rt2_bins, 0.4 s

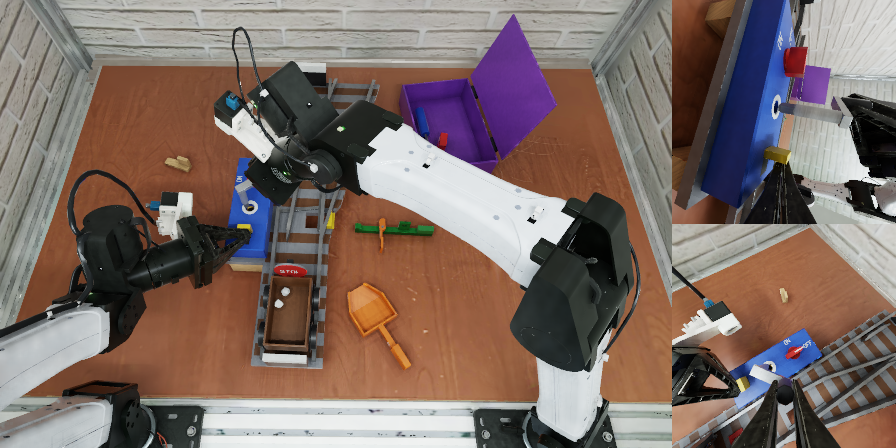R 350 119 171, 34 55 -77, 85 -53 0, 15. L 272 153 104, 50 -81 -30, 19 -24 95, 0. Camera -6 6 716, 44 0 -90, 1 -100 0

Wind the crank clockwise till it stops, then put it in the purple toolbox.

0 127 126 141 127 130 128 255 128 128 128 128 128 128 255
